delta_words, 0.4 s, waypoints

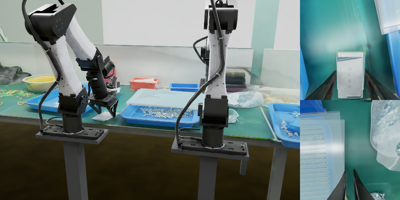R 262 375 1170, 11 91 39, 97 -1 -25, 13. L -177 403 1092, 16 94 31, 89 0 -46, 63. Camera 418, 0 30 95, 100 0 0

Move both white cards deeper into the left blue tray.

R right 0 close 1 L right 1 up 33 away 10 tipnear 1 close 3
